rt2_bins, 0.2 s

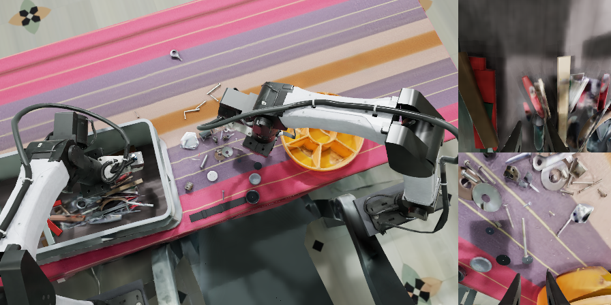R 262 -100 51, -1 -1 -100, 69 -72 0, 24. L 301 279 55, -3 -14 -99, -100 5 2, 23. Camera 56 60 908, 24 -9 -97, -34 -94 0

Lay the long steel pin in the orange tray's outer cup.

0 130 136 121 128 128 129 190 128 128 128 128 128 128 192
